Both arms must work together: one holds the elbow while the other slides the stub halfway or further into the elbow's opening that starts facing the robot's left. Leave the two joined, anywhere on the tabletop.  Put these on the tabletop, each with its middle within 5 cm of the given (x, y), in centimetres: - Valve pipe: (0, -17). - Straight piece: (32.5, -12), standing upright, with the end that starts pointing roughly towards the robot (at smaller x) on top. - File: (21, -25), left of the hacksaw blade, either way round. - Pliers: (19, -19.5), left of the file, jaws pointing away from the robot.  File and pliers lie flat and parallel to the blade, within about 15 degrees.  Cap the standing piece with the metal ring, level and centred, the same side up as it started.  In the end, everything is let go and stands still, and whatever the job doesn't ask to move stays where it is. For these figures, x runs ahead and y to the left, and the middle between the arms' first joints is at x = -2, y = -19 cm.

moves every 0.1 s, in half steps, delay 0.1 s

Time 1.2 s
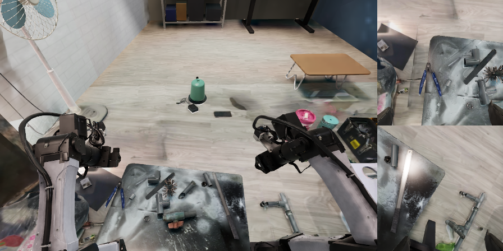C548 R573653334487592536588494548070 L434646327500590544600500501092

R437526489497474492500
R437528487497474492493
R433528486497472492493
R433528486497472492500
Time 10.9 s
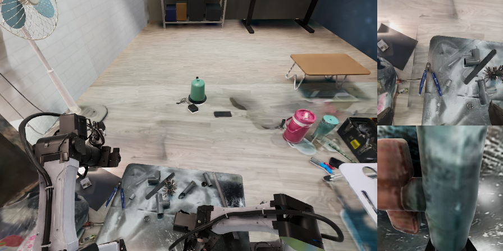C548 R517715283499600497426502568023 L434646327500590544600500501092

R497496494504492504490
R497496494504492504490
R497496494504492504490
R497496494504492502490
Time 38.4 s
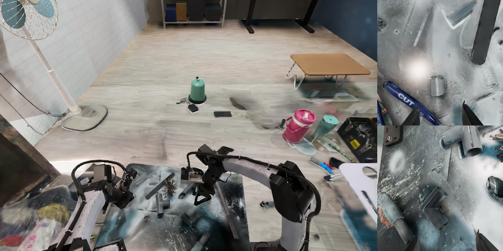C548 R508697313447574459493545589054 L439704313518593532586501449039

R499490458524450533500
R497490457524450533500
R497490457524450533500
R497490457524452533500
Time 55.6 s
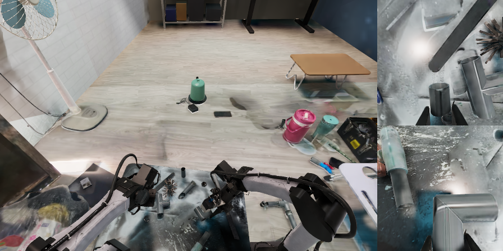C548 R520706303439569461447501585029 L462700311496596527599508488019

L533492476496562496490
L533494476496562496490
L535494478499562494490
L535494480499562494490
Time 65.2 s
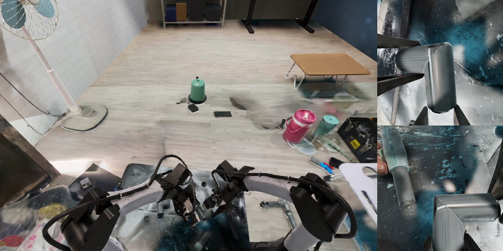C548 R522706303438568461448502586029 L506708312560580494425553460028

L482504520500492502500
L468498529496482502500
L454492535496472502500
L443482524490462501500
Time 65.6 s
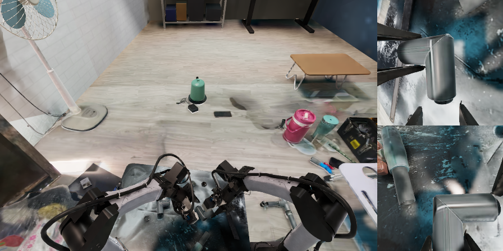C548 R522706303438568461448502586029 L504707314561579496427553456033

L437478509486456502500
L435480503481450504500
L435484505479448504500
L435490508479444504500
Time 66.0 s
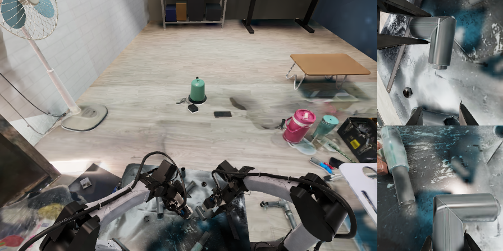C548 R522706304439569461448502586029 L495701313562578503439551439033

L434494510479444506500
R480500496 L434498510477444507505
R463500490500498500490 L436500513477442507505
R437502487 L442504513479446506500
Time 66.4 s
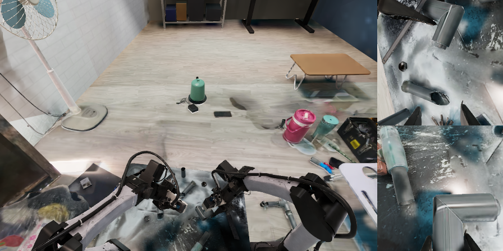C548 R521706304438569462449502586029 L486697312560579511458544420037

R418502480 L446508512481450506500
R415504486 L452510511483456506500
R411504488 L452512511483458508500
R407504489498504498490 L452512511485458508500
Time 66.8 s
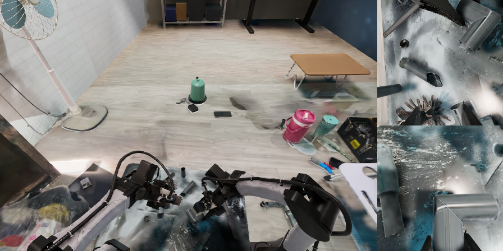C548 R510706300439568461447501585029 L481695311558580518478536410038

R411504490 L454512511485460508500
R419512491 L452512513485458508500
R428518494 L450514512483456508500
R440520493500502498490 L454512513485460506500
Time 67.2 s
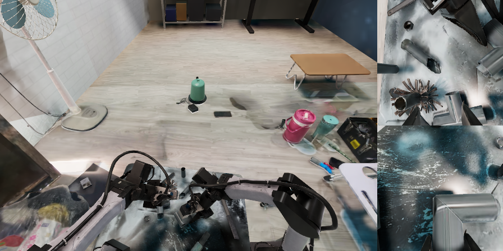C548 R497708298438569461448501585029 L476694311553582523497528404038

R458526495 L454512513485460506500
R470528500 L456512513485460506500
R478530501 L456512513487462507500
R482524498 L466510512491472507500
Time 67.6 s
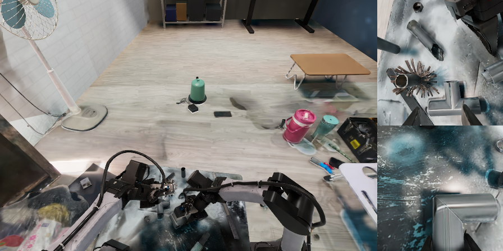C548 R494711298438569462449501586029 L472694311549583525512522403038

R484520496 L469512510493474507500
R487518494 L469512510491476507500
R489520495 L467512510491474509500
R489520493 L466512512491474509500
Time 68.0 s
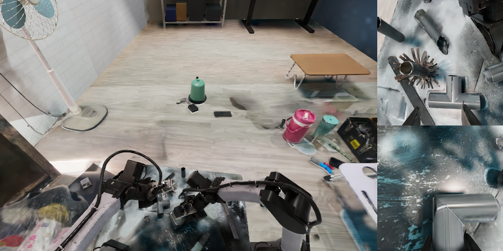C548 R493712298438569463449501586029 L470694311546584527524518404038

R489520493 L466510514491474507500
R491520493 L470508513495478507500
R491520491 L479508512497486508500
R491518491 L483506510499490508500
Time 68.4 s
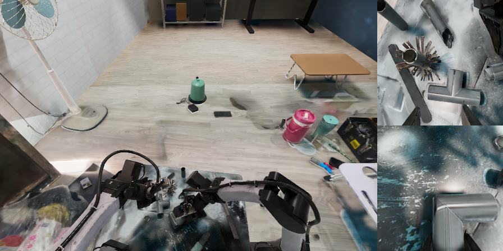C548 R493712299438569463449500586029 L468694311544585528531515406038

R491518491 L483506510499492508500
R491516491 L485506510499494508500
R493512493 L485506510499494508500
R494504499 L487504509499496506500
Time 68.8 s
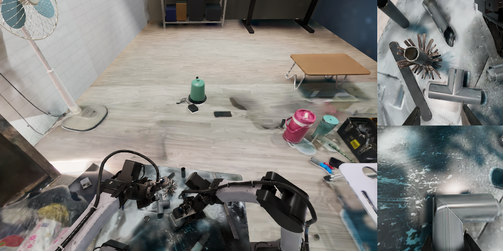C548 R493714297439569462448501586029 L468695311542586528533515407038

R494498503 L491502507
R494498503 L495500505
R496498502 L499498506
R496498502 L502496504
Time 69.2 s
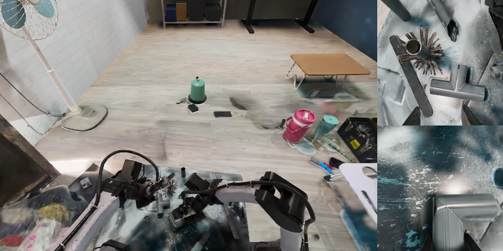C548 R492715297439569462448501585029 L466696312540587528534514407038

R498498502 L502494504
R498498502 L502494504
L502496502
hold
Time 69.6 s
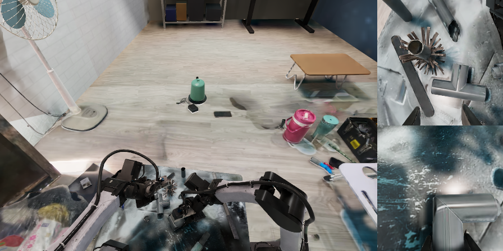C548 R492715297439569462448501585029 L466695312540587529534515407038

hold
R498498500500500500532 L487502507496484500500
R498498500500500500532 L473504511490468499500
R500498500500500500525 L462510518486456500500
L457514521482450500500
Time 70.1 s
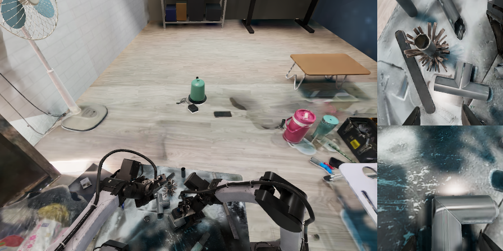C548 R492714297439569462448501585059 L464695313538588530542513410038

L455520523480448500500
L455522525480446500500
R498494502 L465534520486456500500
R496488504502500502500 L474542517490466499500
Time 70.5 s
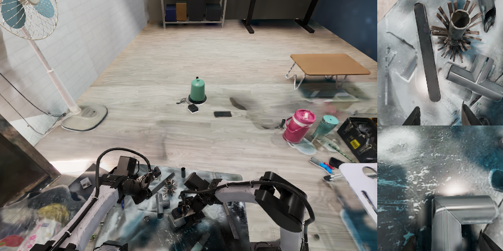C548 R492714298439569462448501585060 L459698316530591530562505422038

R493470505504500504500 L485546508494478499500
R493454505 L489556491490486501500
R499428506502502502500 L494548479490492501500
R501406508 L494536479490494501500
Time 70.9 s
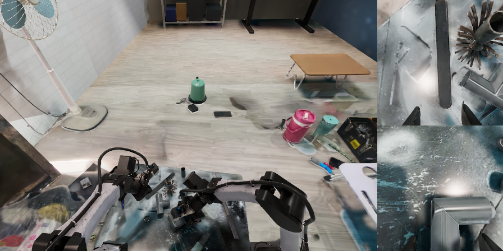C548 R492713298440570461448503585060 L458701321527590533570504429038

R507408527506512501500 L496526483492496501500
R511422546507522493500 L496524483494496501500
R522454567506534485494 L496522483494496501500
R530472588506544481494 L496522483494496501500
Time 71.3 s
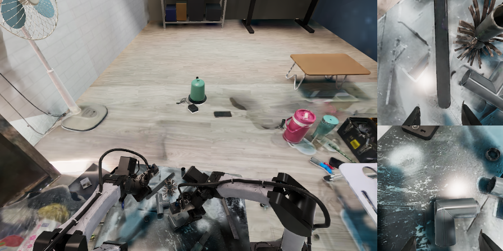C548 R493703299442573463452505587059 L458703320527591532571504429038

R537480599509550479492 L497516488
R539480599509552479495 L499510494
R545480596509552477494 L500506498
R551480595509552477495 L500502498
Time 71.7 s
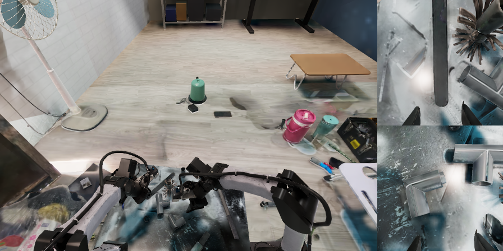C548 R499703314446582479477509597048 L458705318526592530572502431038

R555478595509552477500
R558478593509554477500
R562478592509554479500
R564482586509554479500
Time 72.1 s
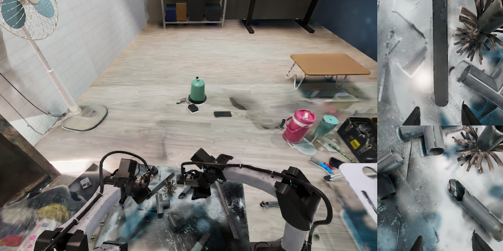C548 R506702325453588492499509600046 L458705318526592530572502431038

R551486562508540485500
R548484556508536485500
R549484550508532487500
R548482554508532487500
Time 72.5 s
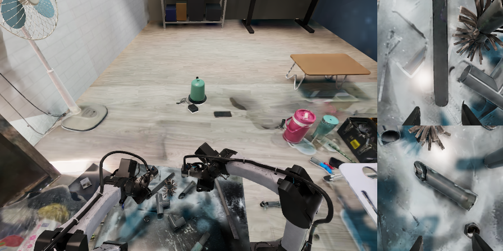C548 R514701333461592503519505598046 L458705318526592530572502431038

R539486543507526491500
R530496534505520493500
R525506525505516495500
R525512523505514495500
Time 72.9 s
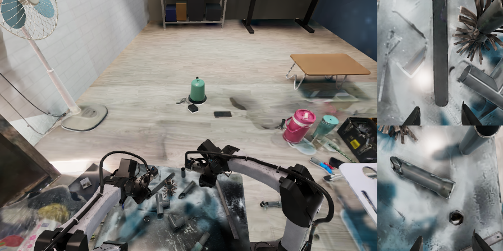C548 R518700338466594508530502595046 L458705318526592530572502431038

R524516521502512496500
R524518515501510494500
R525526509499508494500
R523532507499506494500
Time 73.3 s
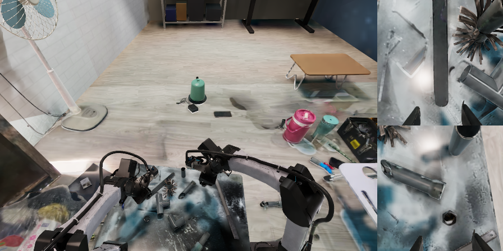C548 R518700341466593512533500594046 L458705318526592530572502431038

R524538505497504494500
R528538499495504493500
R529532497495504493500
R527526497497504494500
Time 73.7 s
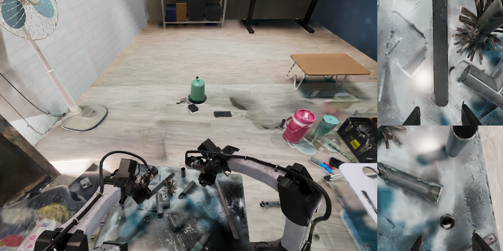C548 R518702341466593513534500594046 L458705318526592530572502431038

R524522499497504494500
R524522499497504494500
R524522499497504494500
R520518498496504496500
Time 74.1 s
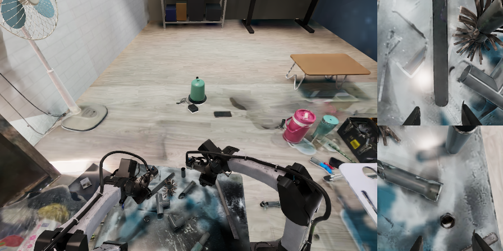C548 R519703341467593512534500594046 L458705318526592530572502431038

R514510500
R506504501
hold
hold
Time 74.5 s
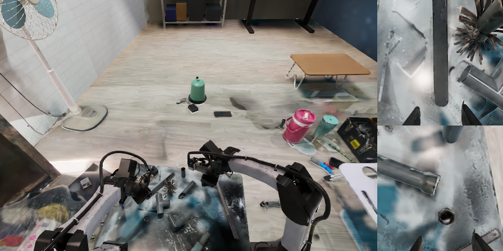C548 R522705341468594511536501593046 L458705318526592530572502431038

hold
R502520498500498500500 L500518496
R502534496 L501534494
R505536493500496498500 L500534496500502500500
R505534495 L500532500
R500528498 L500530504
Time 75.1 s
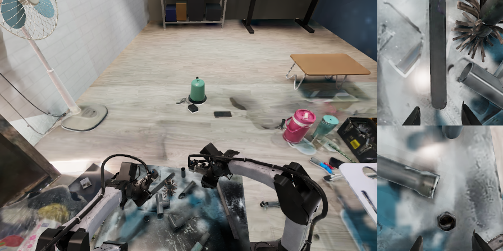C548 R522709341468594512536500593046 L457709317526592530572502431038

R500526500 L502528502
R500524498 L502524502
R500522498 L502520504
R500518498 L502518504
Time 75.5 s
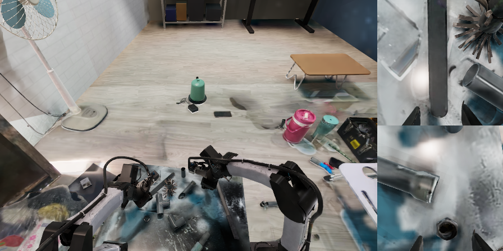C548 R522713341468594512536500593046 L457713317526592530572502431038

R500518500 L502518504
R498518500 L502520504
R500514500 L502516504
R500508498 L502510502
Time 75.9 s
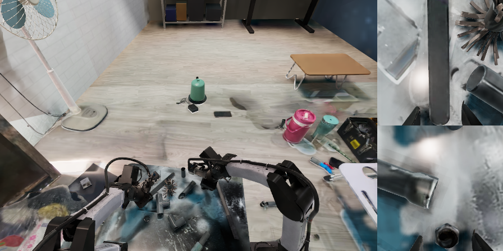C548 R522715341468594512536500593046 L457716318526592530572502431038

R500504498 L502504504
L502502504
L502502504
L502502504
L502502502
hold
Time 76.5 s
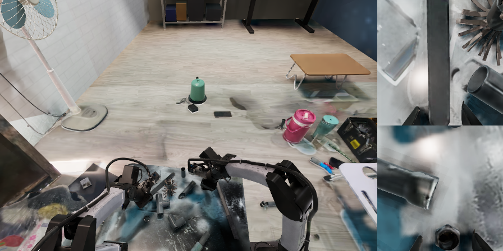C548 R522716341468594512535500594046 L457716318526592530572502431038

hold
hold
hold
R500500500498498500460 L500500500500500500461
